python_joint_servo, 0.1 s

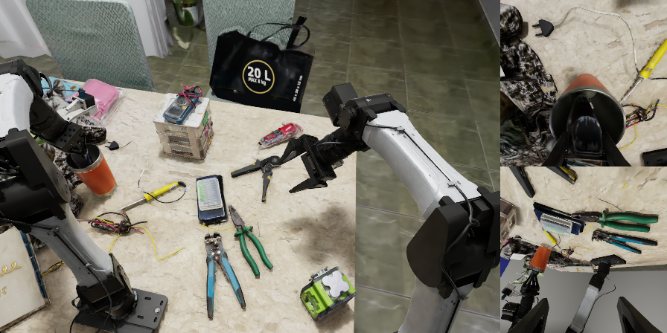R joints 28 112 107 -75 -43 83, 302 -17 216, -20 66 -72, -81 -53 -26, 69. L joints 39 103 99 -79 8 54, 292 519 187, 18 -2 -98, -26 -97 -2, 33. Camera -104 -17 778, 59 13 -80, 21 -98 0
right.servo_j([0.490, 1.953, 1.870, -1.304, -0.749, 1.453])
right.gripper.move(0.069)
left.servo_j([0.682, 1.795, 1.730, -1.377, 0.134, 0.938])
left.gripper.move(0.033)

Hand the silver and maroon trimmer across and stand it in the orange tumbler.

right.gripper.move(0.070)
left.servo_j([0.669, 1.800, 1.642, -1.302, 0.128, 0.925])
left.gripper.move(0.000)
